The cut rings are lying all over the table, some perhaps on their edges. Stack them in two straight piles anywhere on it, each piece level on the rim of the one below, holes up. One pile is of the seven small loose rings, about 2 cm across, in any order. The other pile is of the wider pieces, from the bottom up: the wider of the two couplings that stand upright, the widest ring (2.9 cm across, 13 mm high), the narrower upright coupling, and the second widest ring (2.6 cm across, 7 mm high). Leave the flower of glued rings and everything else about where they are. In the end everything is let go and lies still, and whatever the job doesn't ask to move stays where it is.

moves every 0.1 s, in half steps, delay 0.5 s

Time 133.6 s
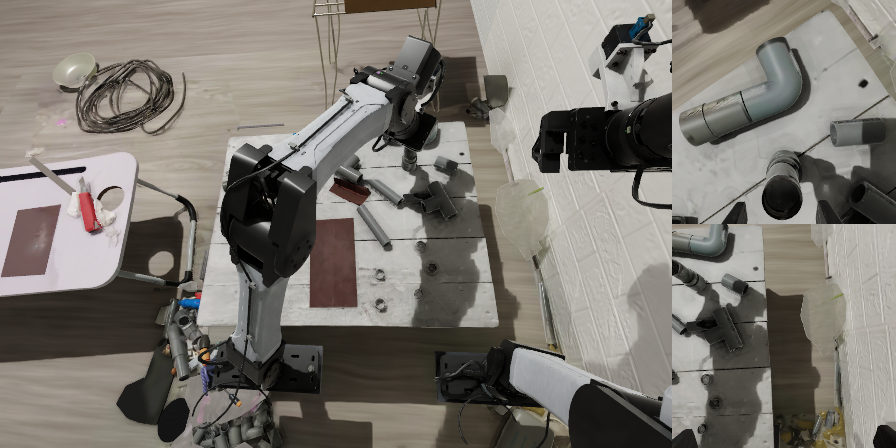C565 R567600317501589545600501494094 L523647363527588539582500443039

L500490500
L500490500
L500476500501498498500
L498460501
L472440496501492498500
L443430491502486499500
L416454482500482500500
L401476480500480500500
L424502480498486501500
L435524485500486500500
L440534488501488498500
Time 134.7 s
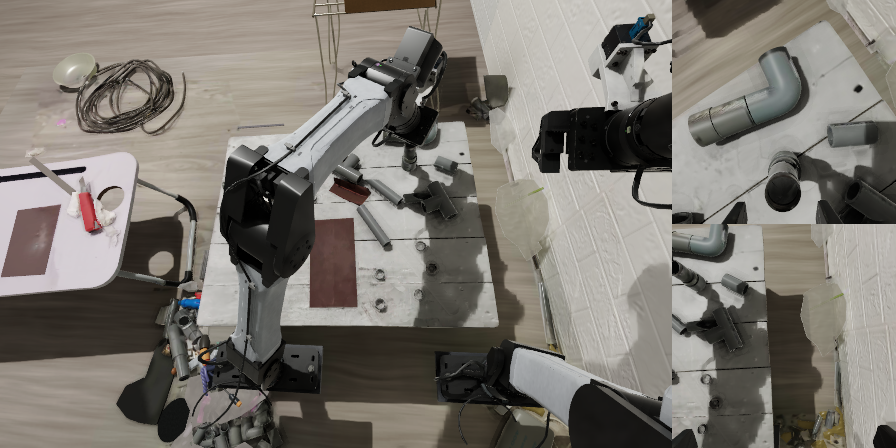C565 R567600317501589545600501494094 L523642363527588539583500444039

L453526488503490497500
L446516492507488496500
L446514492509488495500
L451516489507490496500
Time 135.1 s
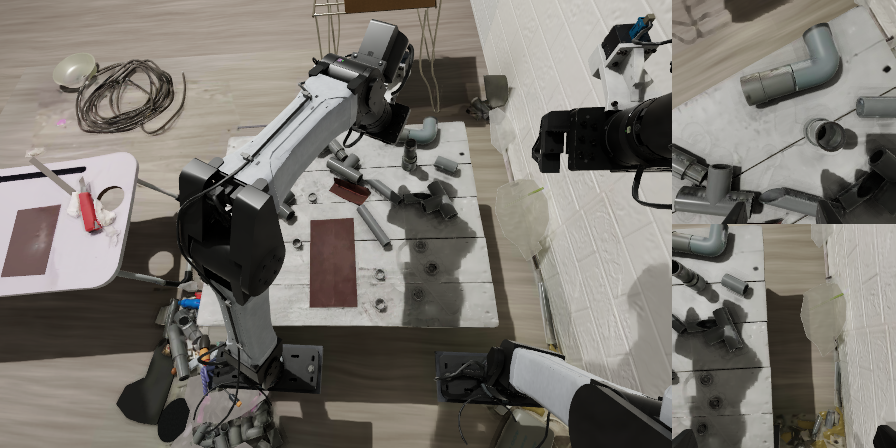C565 R567600317501589545600501494094 L509637360523588541587500451039

L445520489507488496495
L442526487507488496495
L448526484507488496500
L445526480507488496500
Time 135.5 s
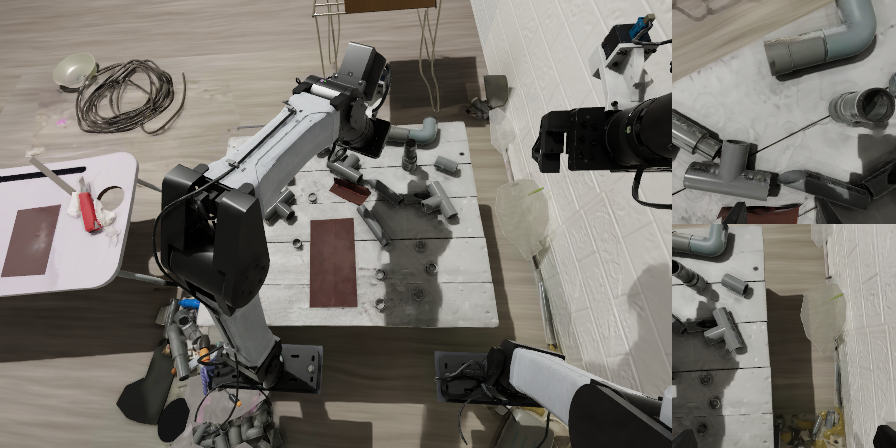C565 R567600317501589545600501494094 L500644357520589540589500455039

L445526480509488495500
L448524479507488496500
L448528477507488496500
L450530477508488498500
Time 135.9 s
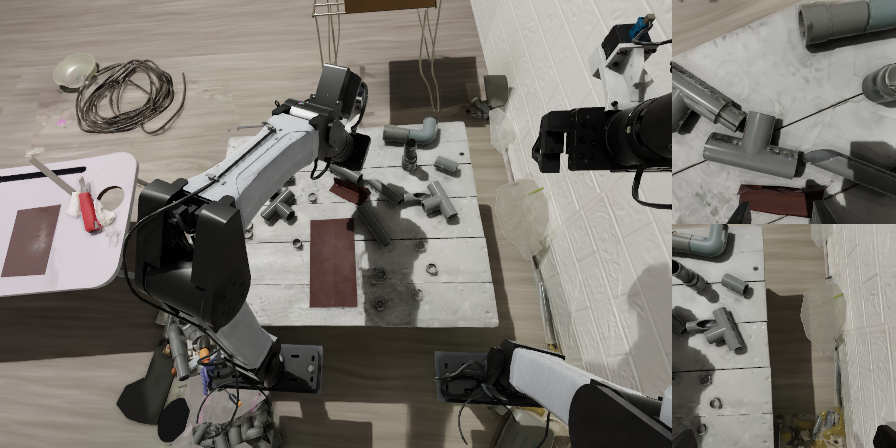C565 R567600317501589545600501494094 L490648353518589541592500461035

L461526480508490498500
L462524482508490498500
L467520485508492498500
L467520485506492498500
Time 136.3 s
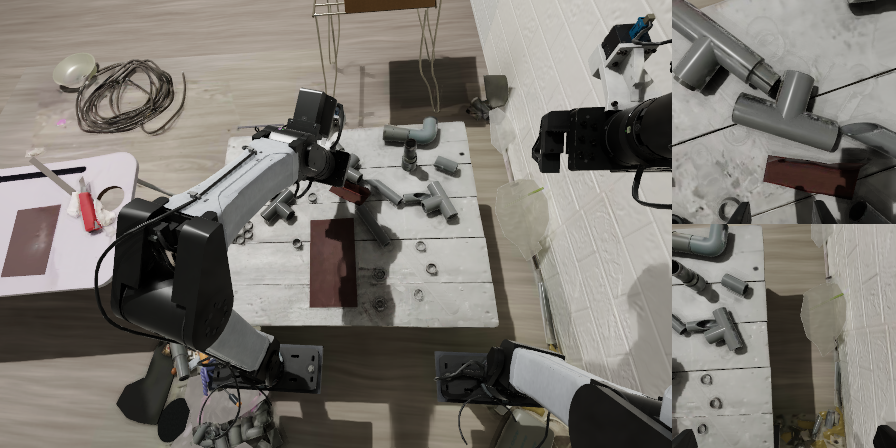C565 R567600317501589545600501494094 L482653349515589542594500467035

L471518485506492498500
L478518488506494498500
L480518487506494498500
L483514490506496498500
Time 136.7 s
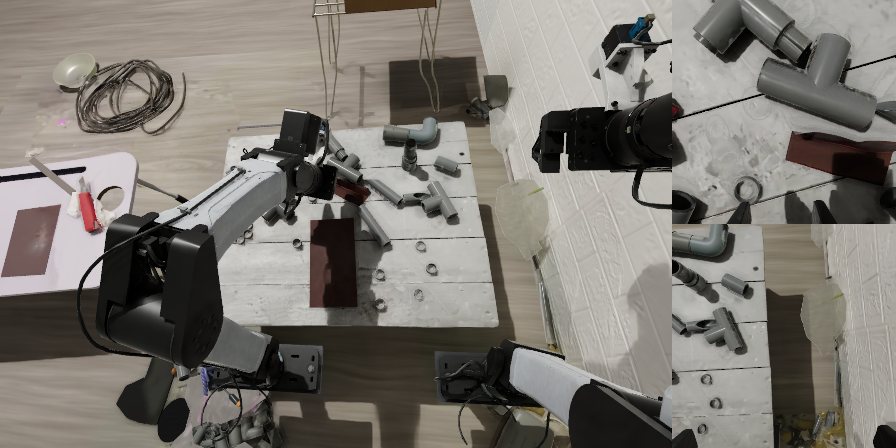C565 R567600317501589545600501494094 L475658344513589544596500472035

L486512494506496498500
L488512493
L488514493
L490512493
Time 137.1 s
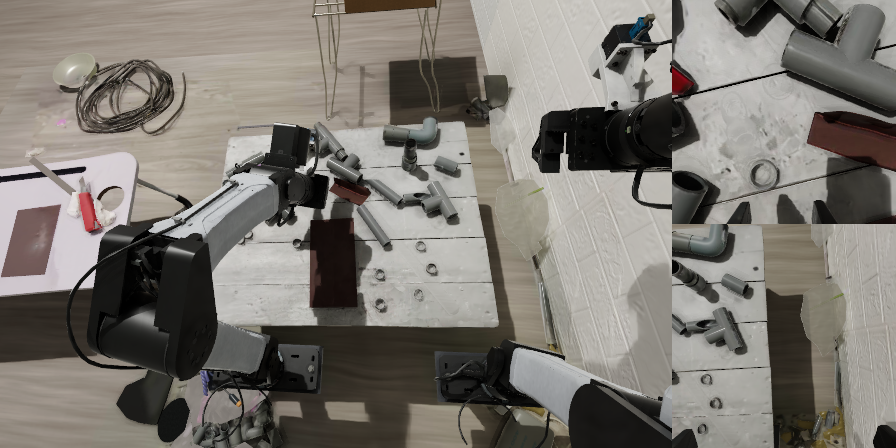C565 R567600317501589545600501494094 L470661341511589545597500476035

L492510494
L495510495
L496508495
L496508495
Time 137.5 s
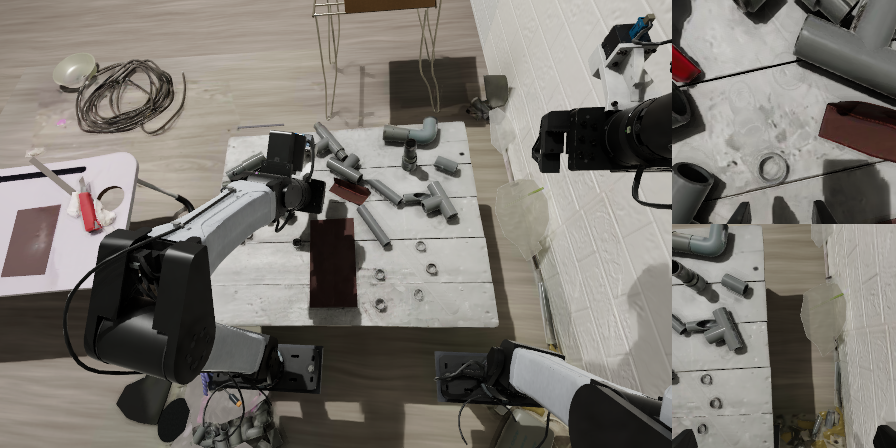C565 R567600317501589545600501494094 L468663340511588546598500478035

L499506496
L498506494
L498506494
L498506494
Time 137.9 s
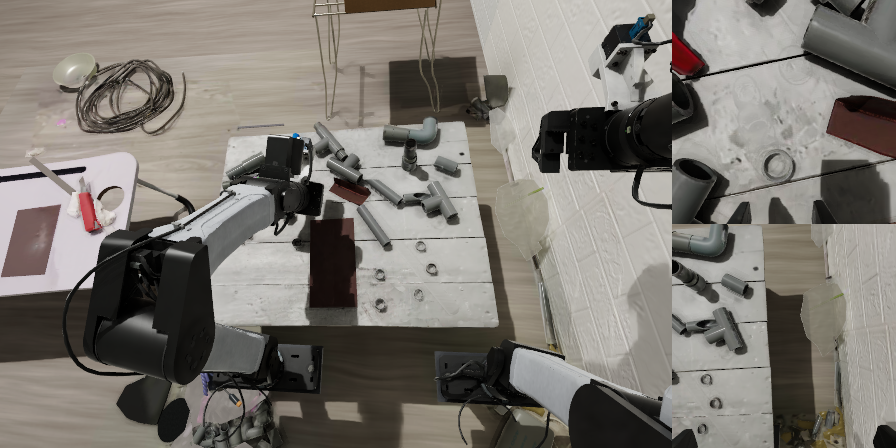C565 R567600317501589545600501494094 L467664340510588546598500479035

L498506494
L498506494
L498506494
L498506494
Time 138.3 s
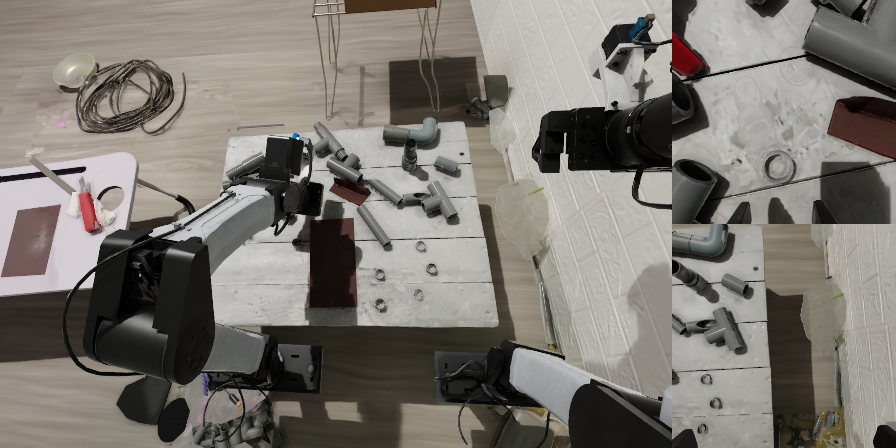C565 R567600317501589545600501494094 L467665340510588547598500479035

L498504494
hold
hold
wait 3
L499508504
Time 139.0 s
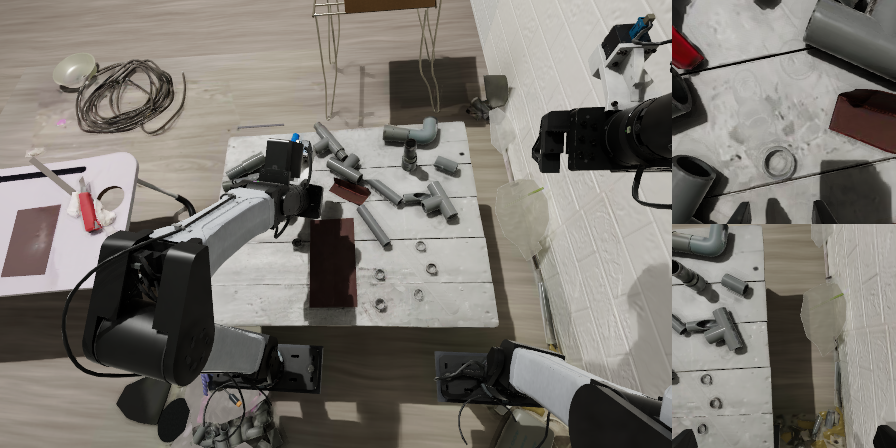C565 R567600317501589545600501494094 L466666339510588547598500479035

L501516512
L502522516
L504532515
L503528510
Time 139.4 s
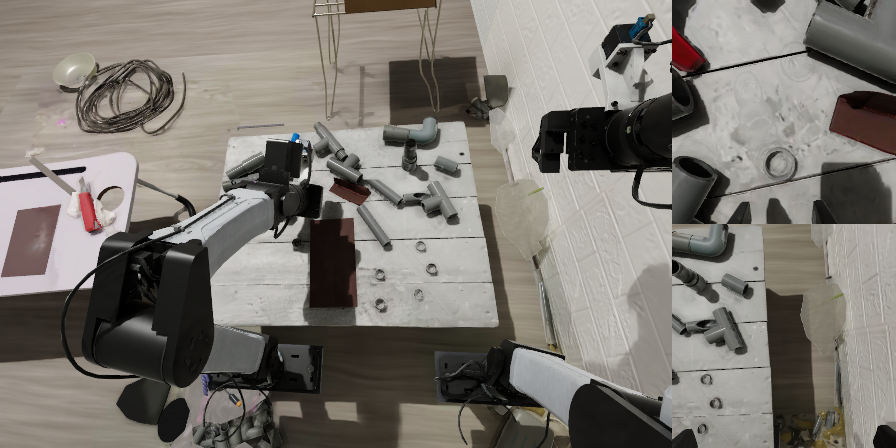C565 R567600317501589545600501494094 L466665339510587547598500479035

L503524512
L503522512
L503524512
L503526510
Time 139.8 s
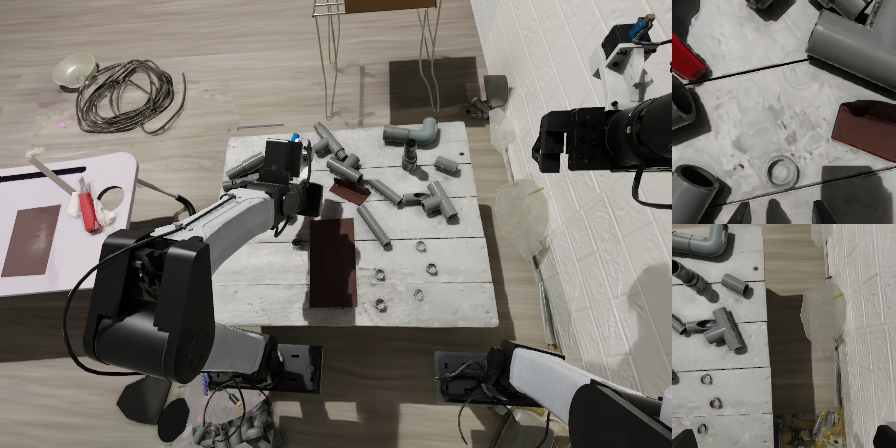C565 R567600317501589545600501494094 L466666341510587549598500479035

L503524512
L503522512
L503522510
L504516507
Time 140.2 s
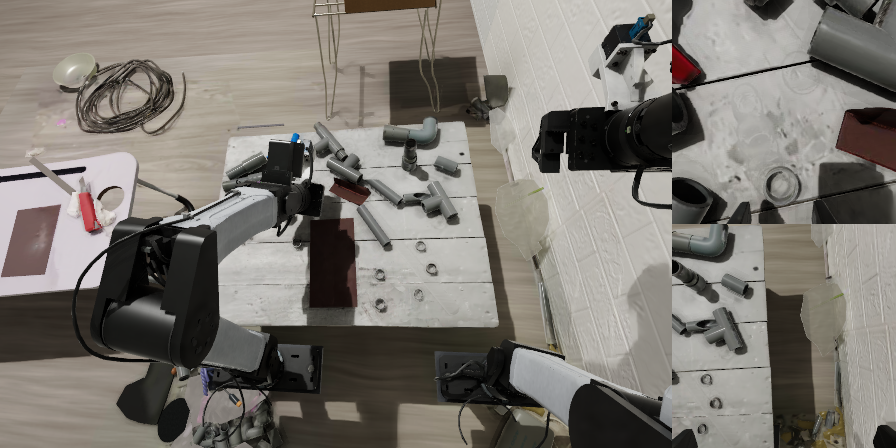C565 R567600317501589545600501494094 L467668342510587549598500479035

L504512507
L504512505
L503512503
L503512503
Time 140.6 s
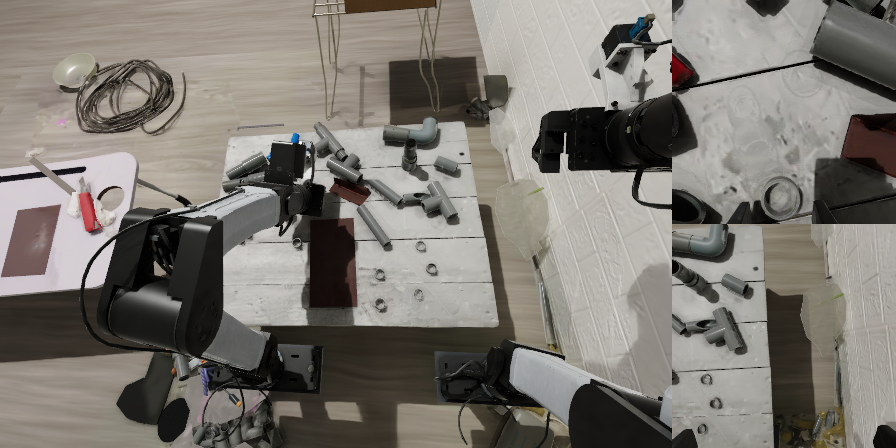C565 R567600317501589545600501494094 L467671343510587548598500479035

L503512503
L503512503
L503512503
L503512503
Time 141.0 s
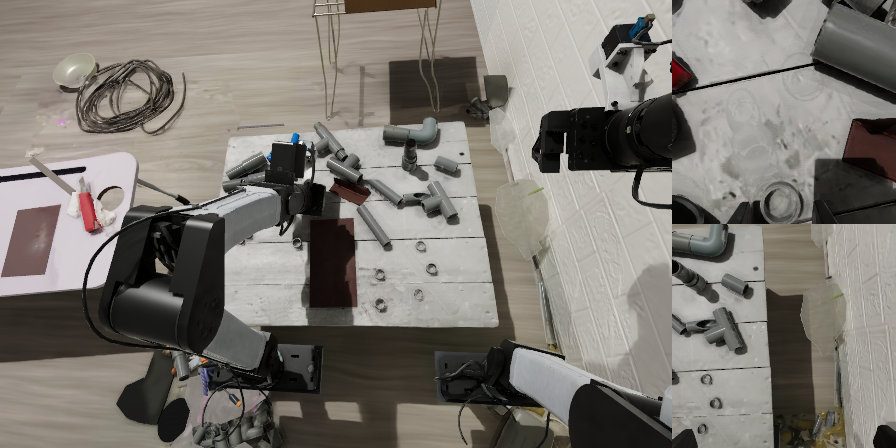C565 R567600317501589545600501494094 L467671343510587549598500479035

L503508503
L502500506
L504500505
L504500505
L504500505
L504500505
L502500506
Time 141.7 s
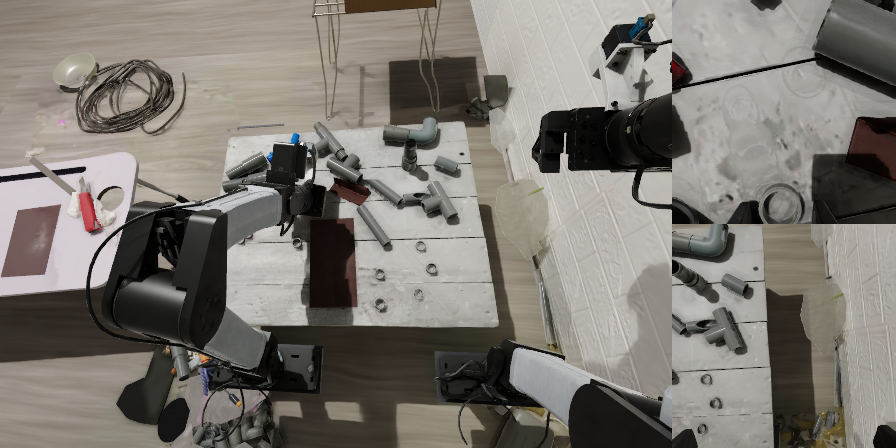C565 R567600317501589545600501494094 L467673343510587548598500479035

hold
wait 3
L502500499498500501495
L502500499498500499495
L501502498498500499494
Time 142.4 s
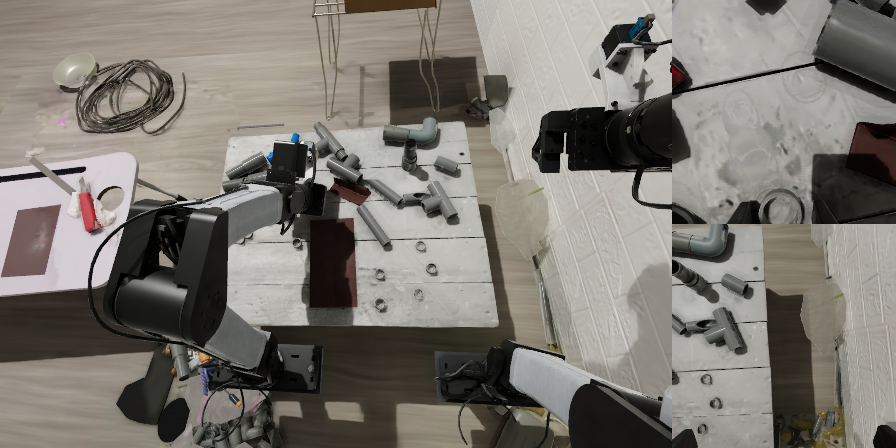C565 R567600317501589545600501494094 L467673344510587548598500479035

L500502494498500499494
L500504494498500501494
L500504494498500501494
L498504494498500501494
L498504494498500501494
L498504494498500501494
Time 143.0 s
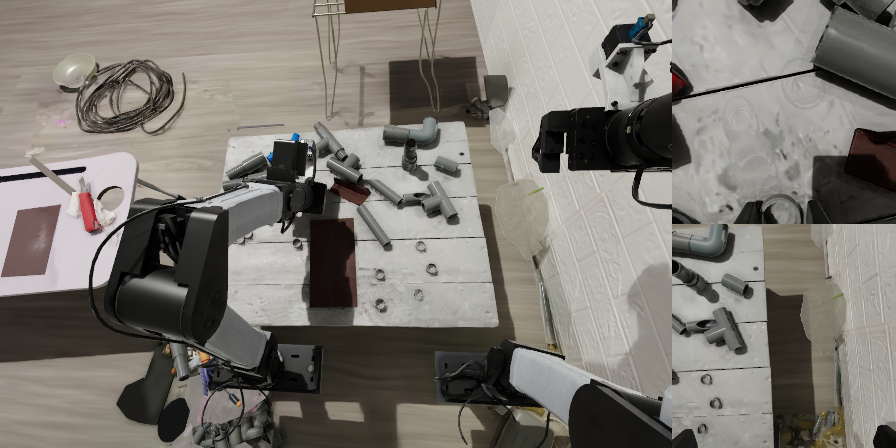C565 R567600317501589545600501494094 L467672345510587548598500479029

L498504494498500501495
L498504494498500501495
L498490494498500501507
L498476494
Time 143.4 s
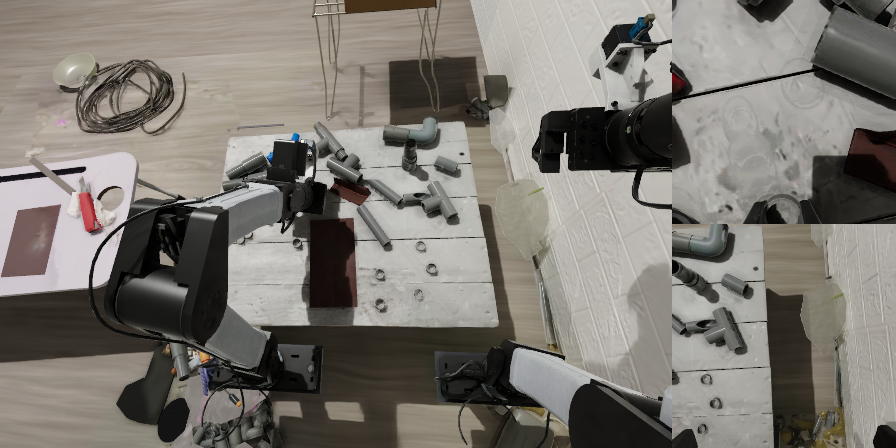C565 R567600317501589545600501494094 L467672345511587548598500479020

L523464477498508501500
L545454462500516500500
L550452463502518499500
L557462453502522499500
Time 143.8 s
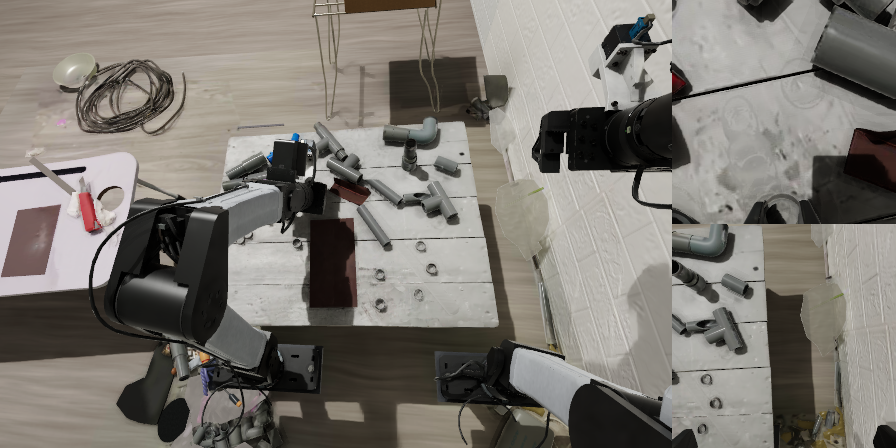C565 R567600317501589545600501494094 L467672345511587548598500479020

L554476441498522501500
L559482429496526501500
L542490442496520501500
L537490440498520501500
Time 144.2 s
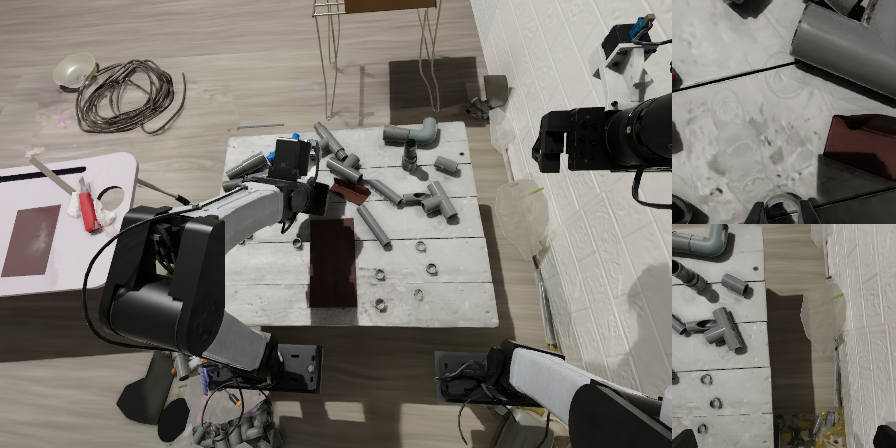C565 R567600317501589545600501494094 L469670342511588546597500476020

L539492433498522501500
L548488420498526501500
L538488442498520501500
L531488439498520501500
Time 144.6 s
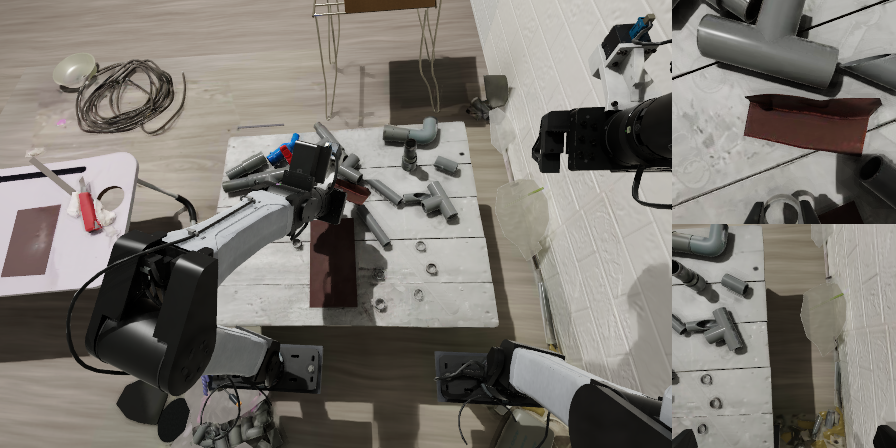C565 R567600317501589545600501494094 L481664335519587546593500462020

L530492431499520502500
L535488417499526502500
L535486411499528502500
L527488411499526502500
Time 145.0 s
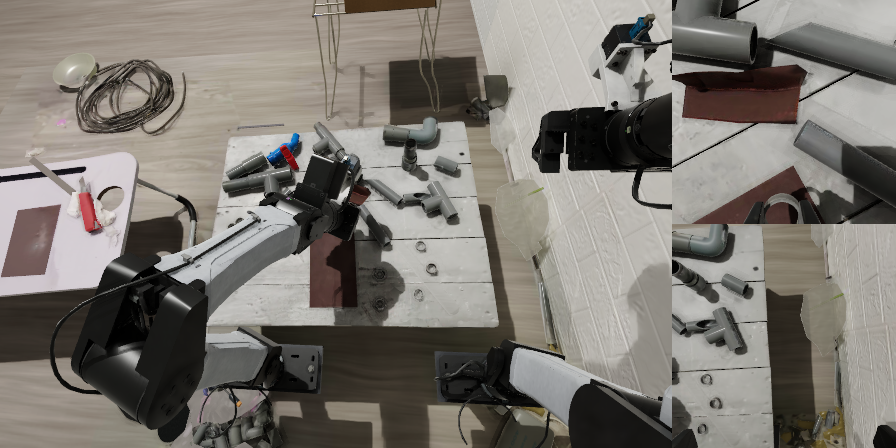C565 R567600317501589545600501494094 L488662326524587543587500451020

L516494425497522503500
L509502429497520503500
L505506436497516503500
L503508437497516503500
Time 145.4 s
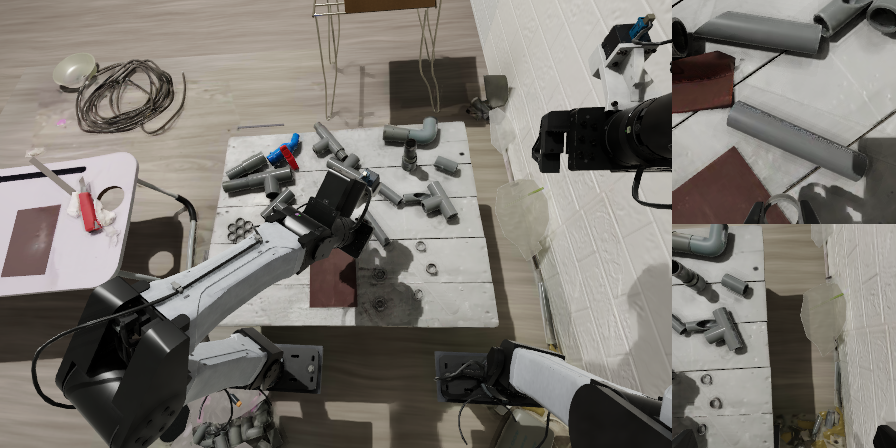C565 R567600317501589545600501494094 L495660317530587540580499440020

L501512446499514502500
L499514459499510502500
L495518466499508502500
L497516474500506500500
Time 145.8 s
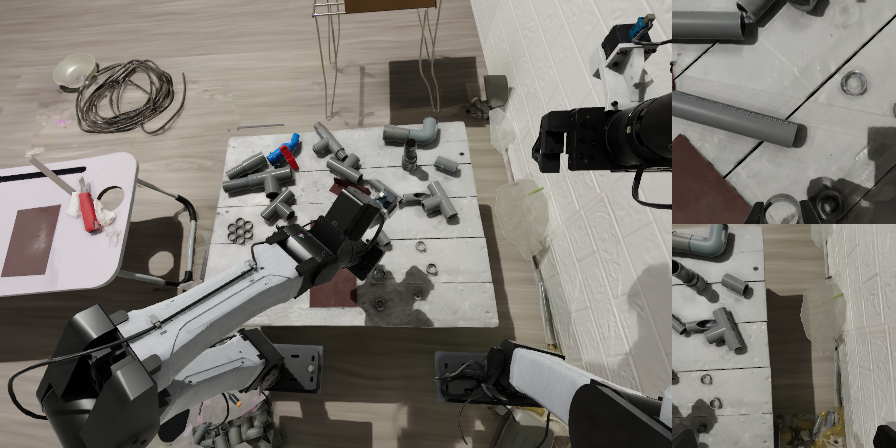C565 R567600317501589545600501494094 L500658306536586535571499430020

L496510480
L501508487503504497500
L502508493
L502510493
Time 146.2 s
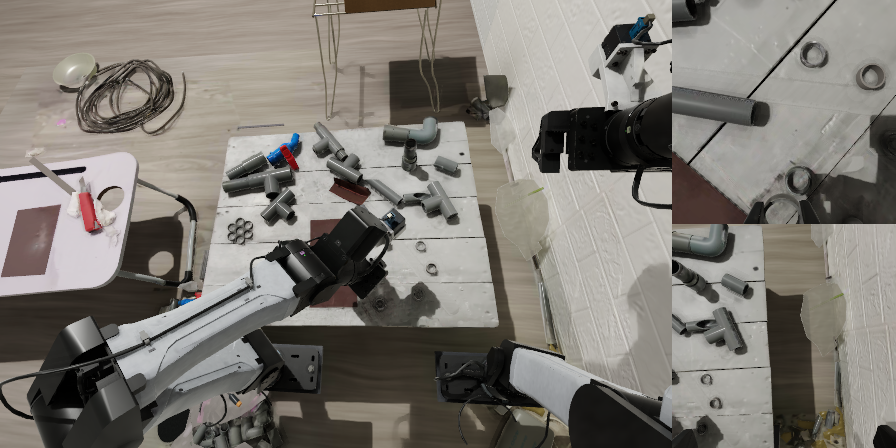C565 R567600317501589545600501494094 L501659299538587531565499424020

L503510495
L503508497
L502504499
hold
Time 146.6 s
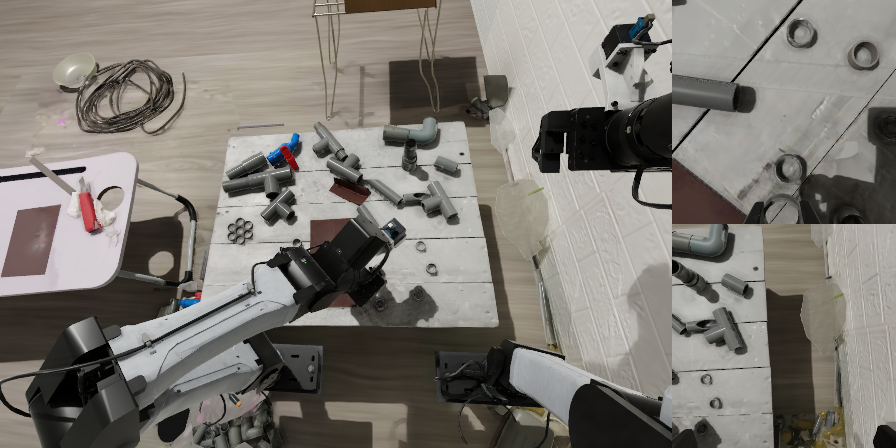C565 R567600317501589545600501494094 L501661296537588529563499422020

hold
hold
L499502496
hold
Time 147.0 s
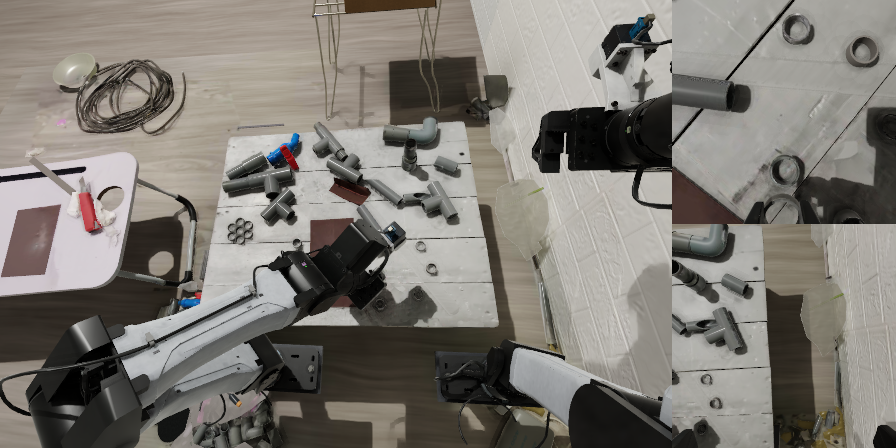C565 R567600317501589545600501494094 L501663295538588529562499422020

hold
L501496502
hold
hold
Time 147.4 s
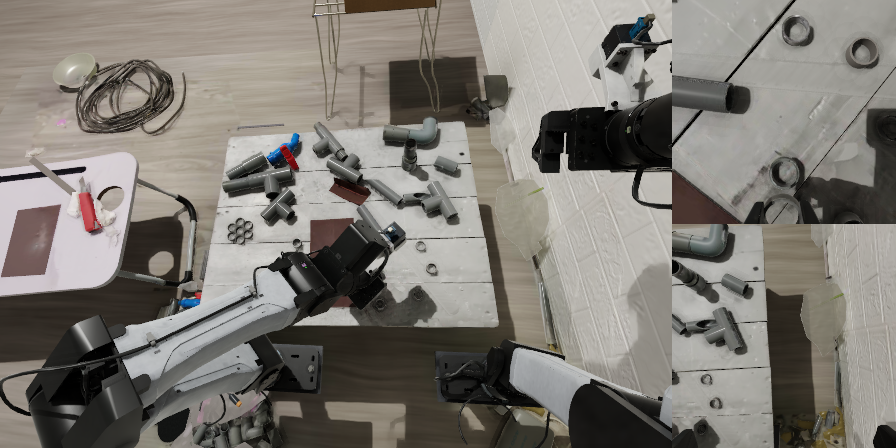C565 R567600317501589545600501494094 L501664295538587530562499422020

L503500503
L508504506
L508508508
L511512509
L508514508
L508514508
L508512508
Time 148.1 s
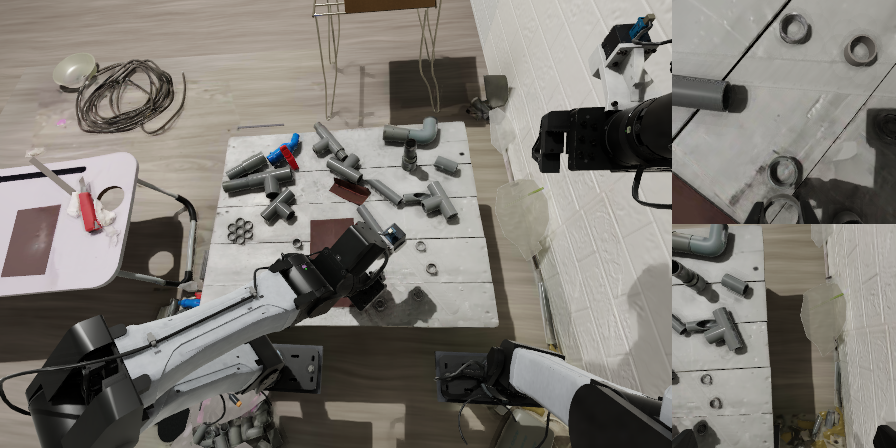C565 R567600317501589545600501494094 L501664295539587530562499421020

L506514507
L504516505
L501516504
L501516502
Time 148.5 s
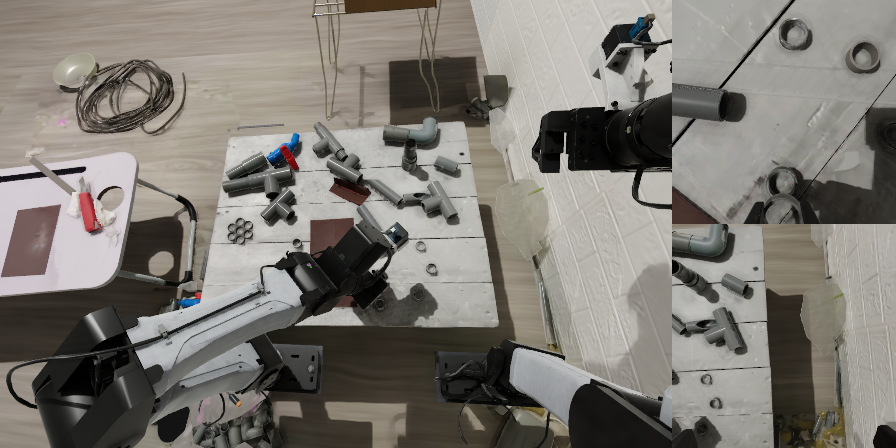C565 R567600317501589545600501494094 L503665296539587530562499421020

L501514502
L501514502
L501514502
L498514501
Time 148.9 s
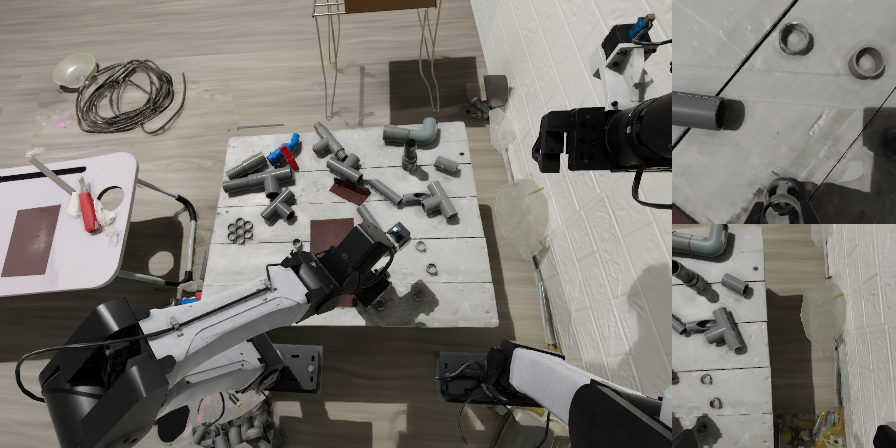C565 R567600317501589545600501494094 L504667297539587530562499421020

L498512501
L498510501
L500510500
L498508501
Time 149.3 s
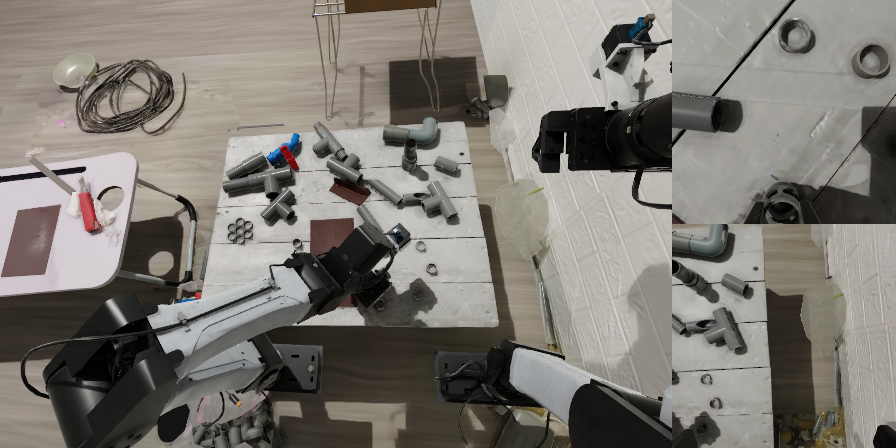C565 R567600317501589545600501494094 L504668297540587530562499421020

L498508501
L498508501
L498508501
L498508499
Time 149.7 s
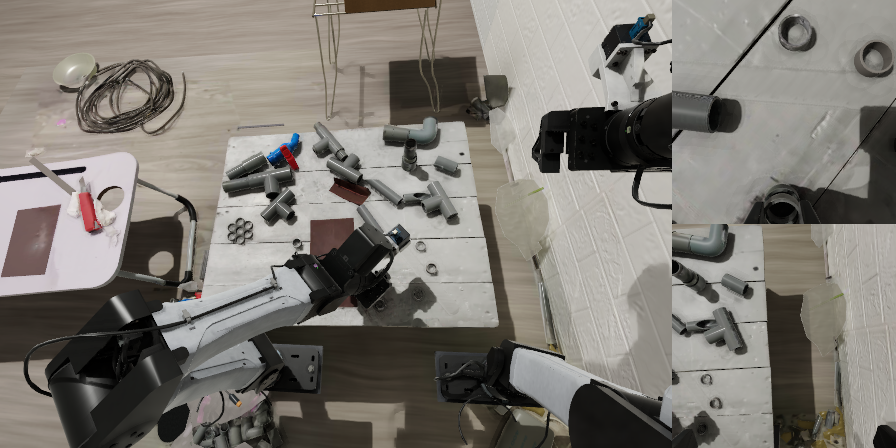C565 R567600317501589545600501494094 L504669297540586530562499421020

L496506499
L496506499
L496506499
L496506499
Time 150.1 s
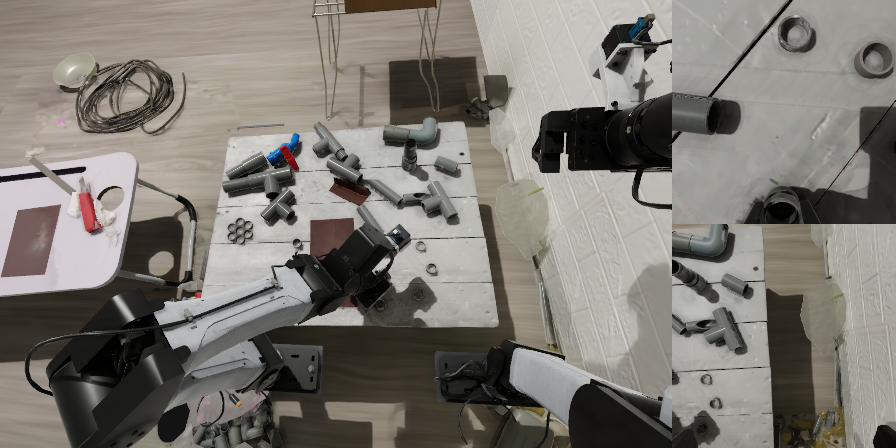C565 R567600317501589545600501494094 L504669297540586531562499421020

L496506499
L498506501
L498506501
L498504501
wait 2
L498500501501500502516
L500500500501500502516
L500500500500500500510
hold
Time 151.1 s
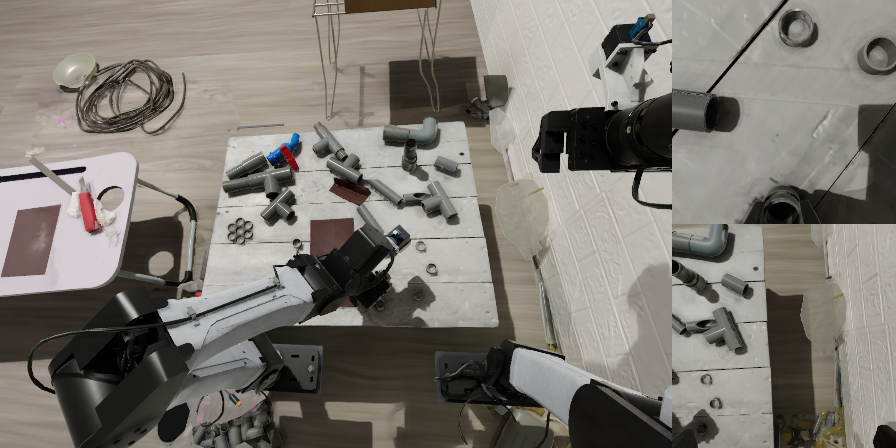C565 R567600317501589545600501494094 L504670297539587530562499421020

hold
hold
L500488500
L500474500
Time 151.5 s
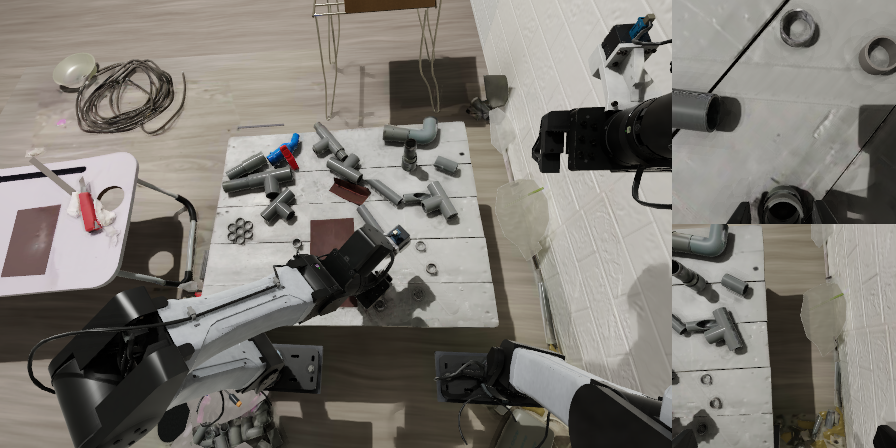C565 R567600317501589545600501494094 L504670297539587530562500422035

L500464500
L503452503
L505454505
L503464503
L500478500
L502484499
L504484501
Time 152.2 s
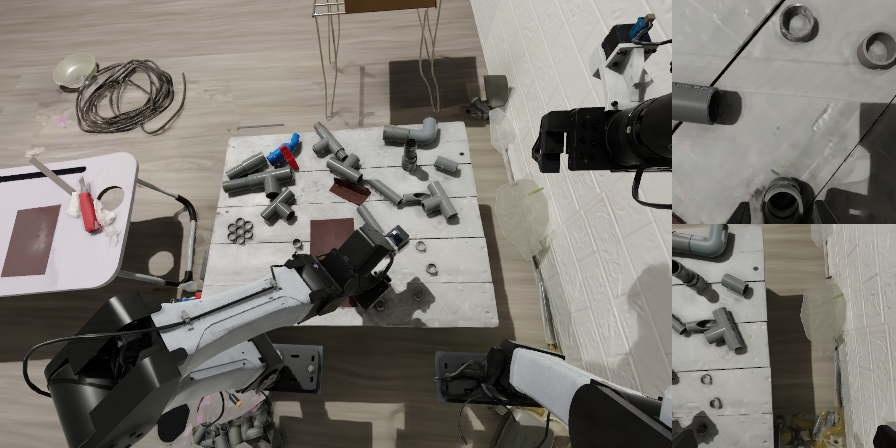C565 R567600317501589545600501494094 L503668296538587530562500422035

L507482502
L507480504
L507480504
L508480506
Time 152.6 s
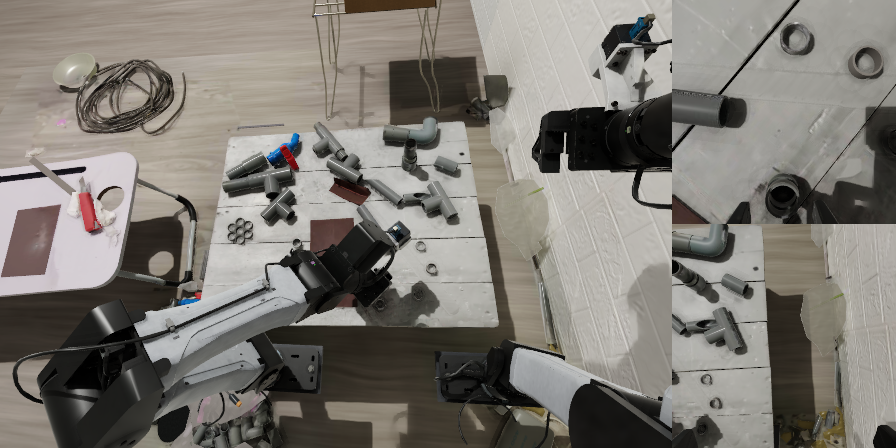C565 R567600317501589545600501494094 L503665296538587530562500422035

L508480506
L508480506
L508480506
L508480506
L508480506
L507482504
L504488501
L502496499
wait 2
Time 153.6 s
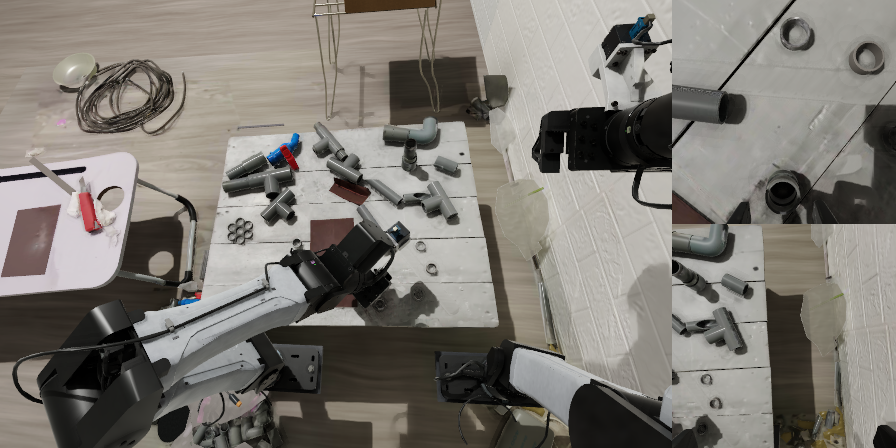C565 R567600317501589545600501494094 L503665296538588530562500422035

hold
L499490490498504501500
L496484480499508502500
L491486455501514502500
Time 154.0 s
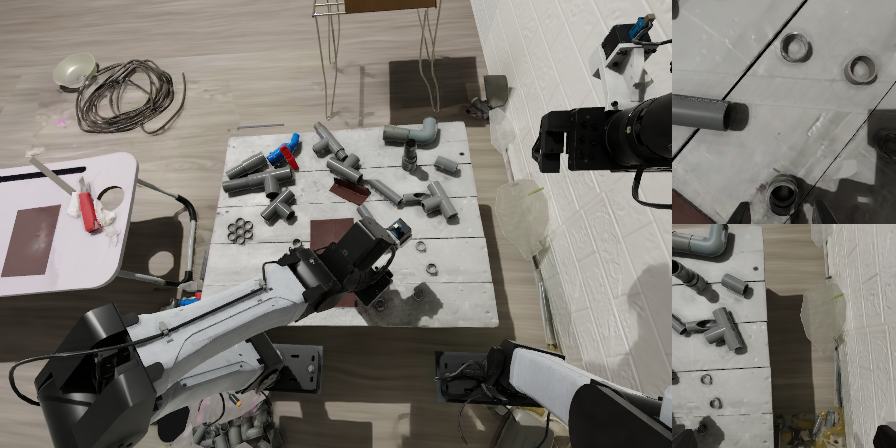C565 R567600317501589545600501494094 L504663297539587530562500422035

L486496437501518502500
L483508438499518502500
L471528442494514508500
L469536449494512510500
L472534452494512510500
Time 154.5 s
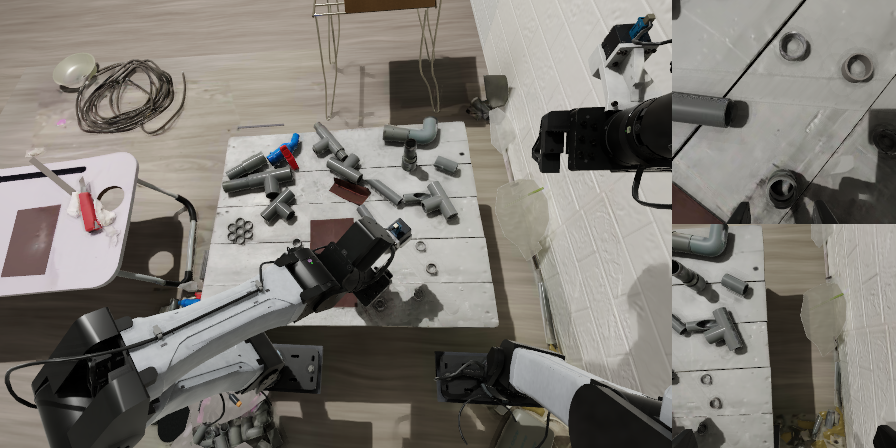C565 R567600317501589545600501494094 L504661296539587530561500421035

L475528463496508507500
L480526472495506505500
L480528474495506505500
L480530474498506507500
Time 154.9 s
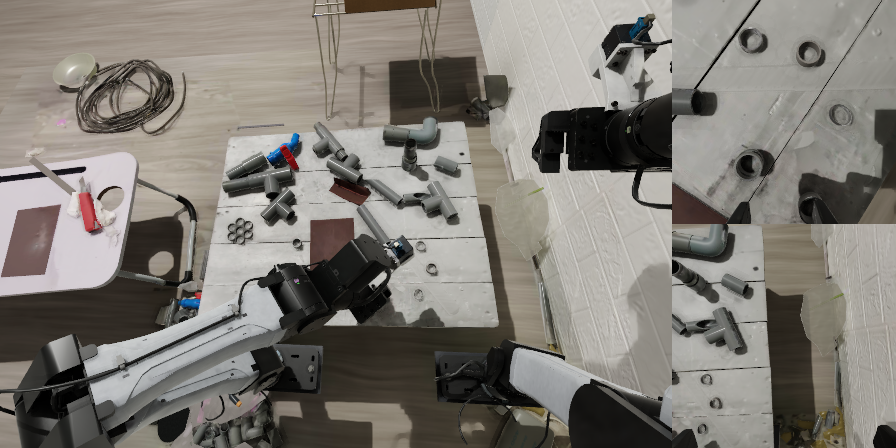C565 R567600317501589545600501494094 L503659288544585528553500416035

L480528474498506507500
L481526478497506505500
L483528484497504505500
L486530487497502505500
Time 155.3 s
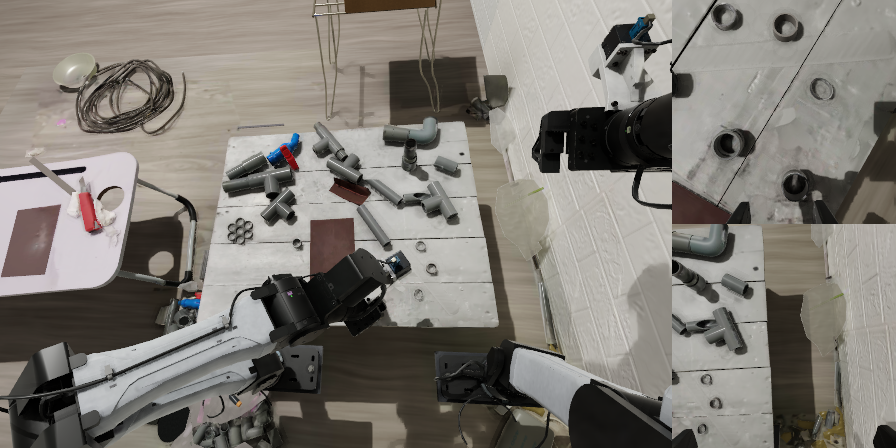C565 R567600317501589545600501494094 L501661283545586525550500413035

L487528489497502505500
L492522492
L494518493
L495516495
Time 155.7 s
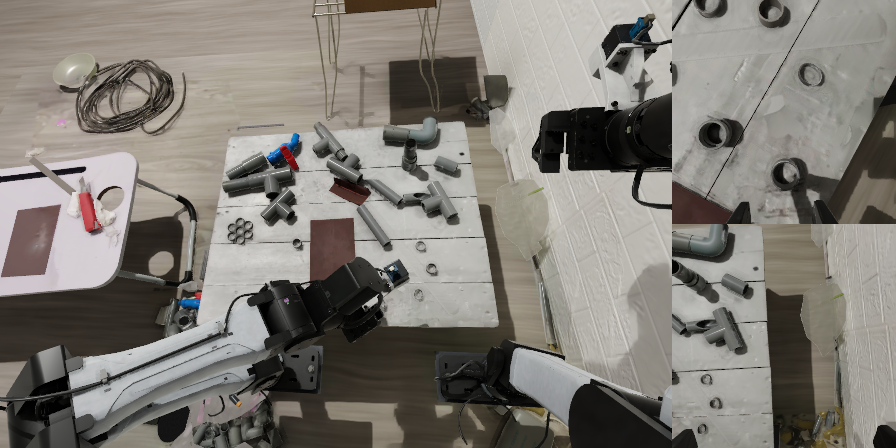C565 R567600317501589545600501494094 L500662281545586524547500412035

L495516495
L495516495
L495516495
L495516495
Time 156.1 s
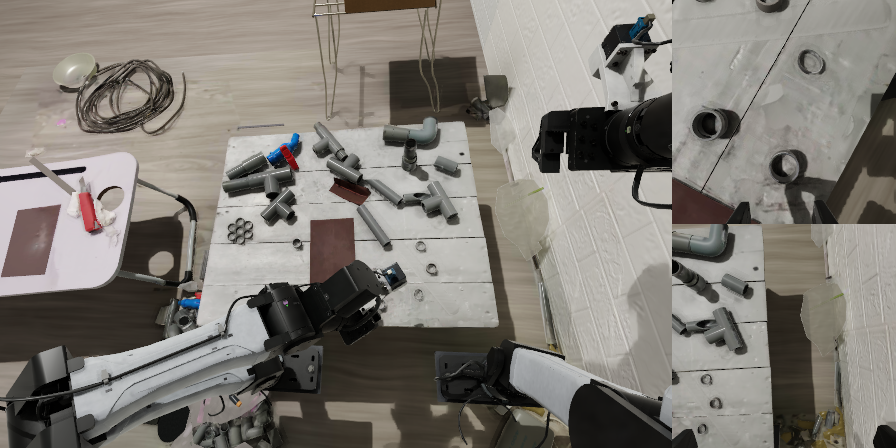C565 R567600317501589545600501494094 L499664280544587523547500412035

L495512497
L499506498
hold
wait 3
L504508501
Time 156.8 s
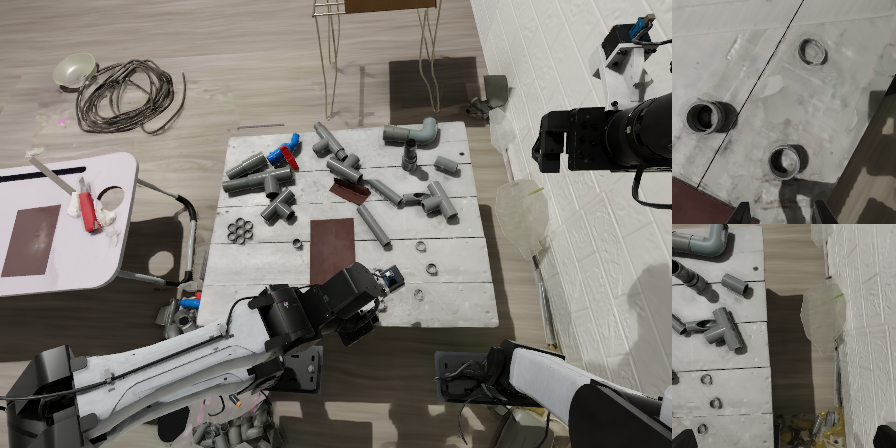C565 R567600317501589545600501494094 L498665279543587522547500412035

L509514504
L514518506
L517520508
L517516510
L517512510
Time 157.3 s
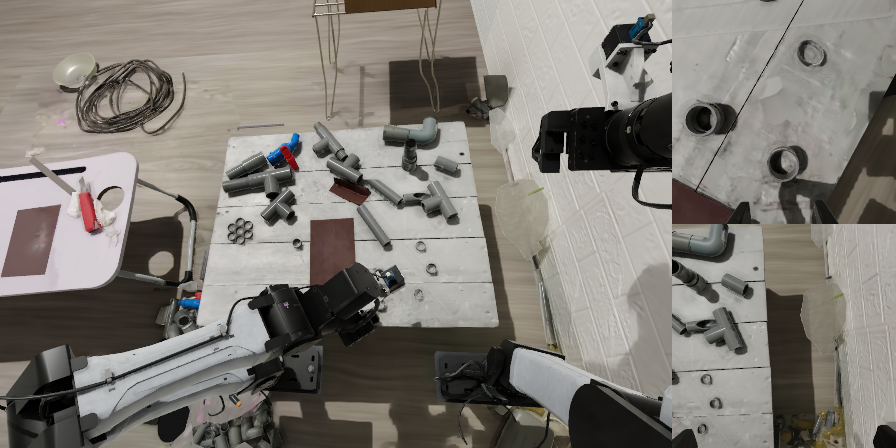C565 R567600317501589545600501494094 L498665279544587522546500411035

L515508508
L515508508
L512510507
L510510506
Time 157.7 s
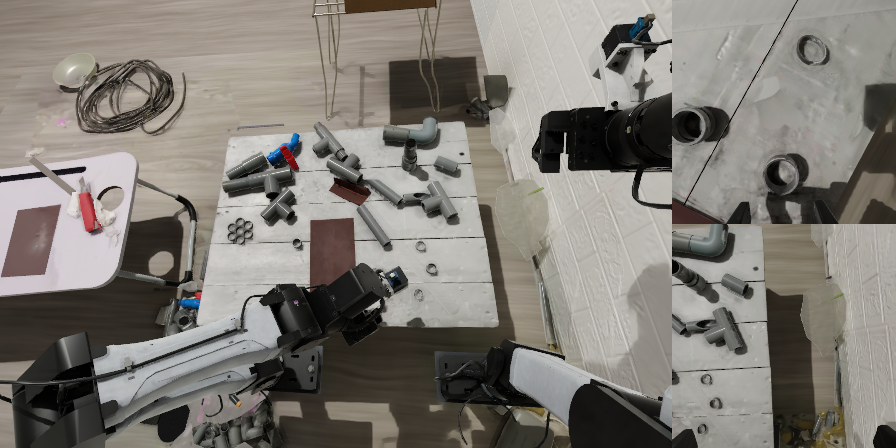C565 R567600317501589545600501494094 L500669280542588521546500411035

L507508504
L507506504
L507504504
L503502503
